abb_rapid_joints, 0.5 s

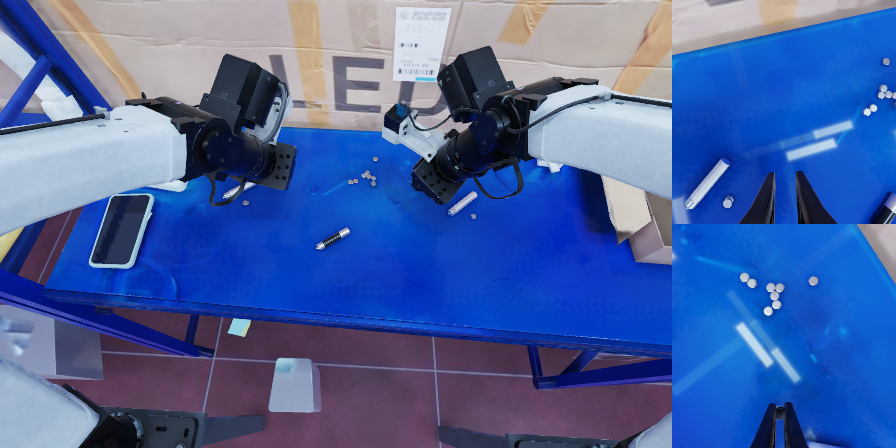R joints 24 113 80 -36 -11 -27, 397 -97 65, 25 32 -91, 80 -60 1, 8. L joints -25 104 70 -25 -4 -9, 409 136 80, 48 -14 -86, -26 -97 2, 17. Camera 60 4 556, 46 6 -89, 6 -100 -4
T_ROB_R: MoveAbsJ [23.9,112.7,80.3,-36.2,-10.9,-27.1], vmax, fine, tool0;
T_ROB_R: g_MoveTo 8.1;
T_ROB_L: MoveAbsJ [-24.7,104.4,69.9,-25.3,-3.8,-9.2], vmax, fine, tool0;
T_ROB_L: g_MoveTo 17.0;

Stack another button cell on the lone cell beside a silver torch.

T_ROB_R: MoveAbsJ [15.0,97.0,58.3,-26.6,-3.0,-7.1], vmax, fine, tool0;
T_ROB_R: g_MoveTo 4.8;
T_ROB_L: MoveAbsJ [-38.9,127.1,105.1,-44.9,-9.9,-23.0], vmax, fine, tool0;
T_ROB_L: g_MoveTo 17.7;
